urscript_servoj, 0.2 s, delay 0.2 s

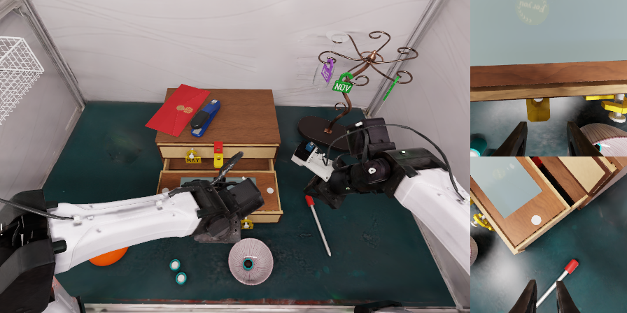R joints 8 76 63 -53 -20 -40, 289 -206 162, 34 38 -86, 79 -61 4, 19. L joints -58 103 72 -49 -10 -56, 215 14 67, 24 -5 -97, -3 -100 4, 39. Camera -20 -4 688, 61 -3 -79, 0 -100 3
servoj([0.1477, 1.3186, 1.0930, -0.9212, -0.3415, -0.6992]) # right
rq_move(202) # right
servoj([-1.0120, 1.7954, 1.2572, -0.8517, -0.1776, -0.9806]) # left
rq_move(145) # left

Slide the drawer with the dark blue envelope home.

servoj([0.0221, 1.1303, 0.9731, -0.7190, -0.5367, -0.5362]) # right
rq_move(199) # right
servoj([-1.0064, 1.8190, 1.2721, -0.8649, -0.2370, -1.0131]) # left
rq_move(144) # left
